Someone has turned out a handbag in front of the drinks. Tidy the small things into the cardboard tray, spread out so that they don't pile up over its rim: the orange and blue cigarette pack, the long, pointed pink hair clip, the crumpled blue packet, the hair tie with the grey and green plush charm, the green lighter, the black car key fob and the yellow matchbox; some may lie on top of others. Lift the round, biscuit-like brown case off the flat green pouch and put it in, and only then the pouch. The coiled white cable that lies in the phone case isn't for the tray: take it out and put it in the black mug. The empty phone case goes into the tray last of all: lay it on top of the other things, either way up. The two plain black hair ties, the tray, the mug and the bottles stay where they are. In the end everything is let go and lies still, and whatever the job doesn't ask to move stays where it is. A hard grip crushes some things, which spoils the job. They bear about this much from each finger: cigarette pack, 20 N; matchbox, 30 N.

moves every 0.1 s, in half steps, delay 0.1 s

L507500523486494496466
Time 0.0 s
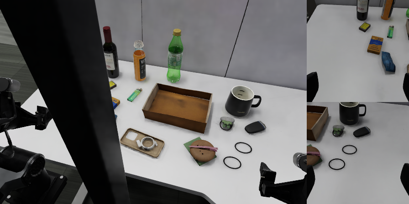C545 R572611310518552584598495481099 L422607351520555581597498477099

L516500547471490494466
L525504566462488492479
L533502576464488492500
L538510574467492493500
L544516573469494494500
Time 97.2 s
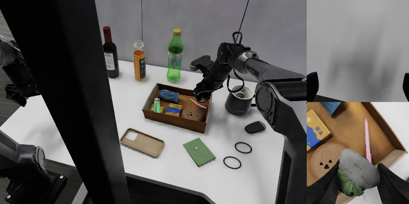C545 R543641401484595527582498557041 L404635381497599517600504494099

R436514558501482502490
R448538544501486502490
R462554528499488502490
R473558514498492501490
R482552509
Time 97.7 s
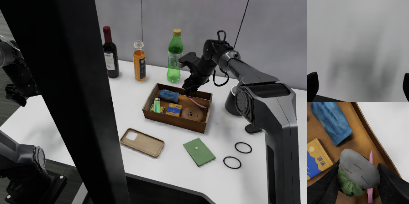C545 R534646411481595526576497565040 L404635381497599517600504494099

R484544509
R485538506
R488540501
R487538498
R487536498
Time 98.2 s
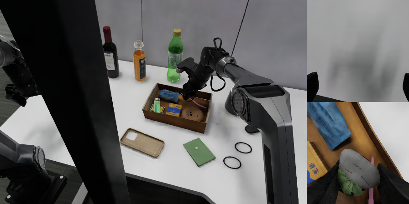C545 R534652412481594527576497565040 L404635381497599517600504494099

R487534498
R487534498
R487534498
R487528498499498502518
R489522497499498502518
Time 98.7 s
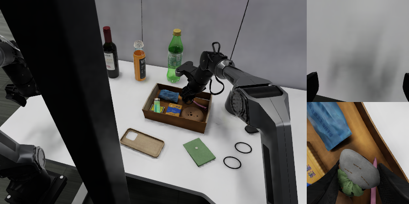C545 R533655412481594527576497565042 L404635381497599517600504494099

R489518497499498502512
R489516497
R491516496
R491516498
R491514498
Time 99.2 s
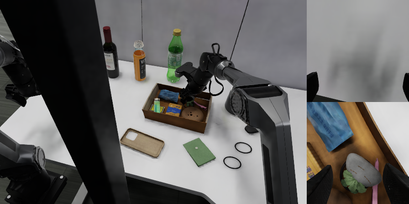C545 R533656412480594527575497566057 L404635381497599517600504494099

R493510498
R496504499
hold
hold
hold
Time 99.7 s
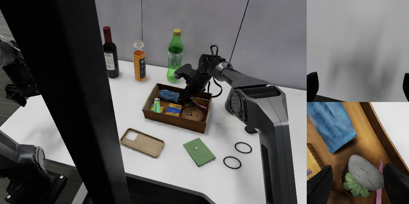C545 R532658412480594526575498566057 L404635381497599517600504494099

R501460496
R502420491499502498500
R504412465498504499500
R509414445497508497500
R514442427495510497533
R517470416493512496533
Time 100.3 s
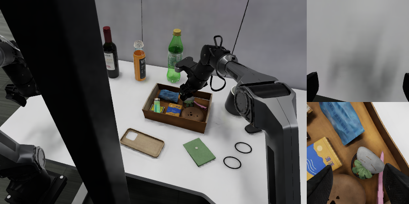C545 R532647407480595525576499565063 L404635381497599517600504494099

R519488413492512494519
R520490417494512495500
R518490420496512495500
R518490420498512494500
R516490420498512494500
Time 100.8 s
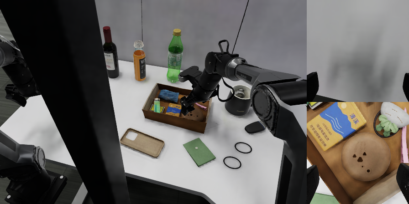C545 R534645388484597519580501560089 L404635381497599517600504494099

R516492420498512494500
R516492420496512495500
R518492420497512497500
R518494420496512495500
R518496420496512495500
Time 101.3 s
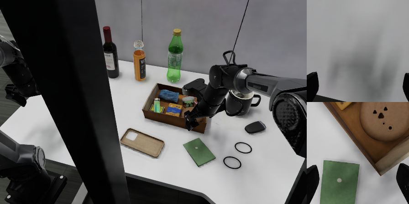C545 R537645370488598516584501554089 L404635381497599517600504494099

R517502424498512494500
R516506433499512496500
R512506449499510496500
R510510464501508496500
R509514472501506498500
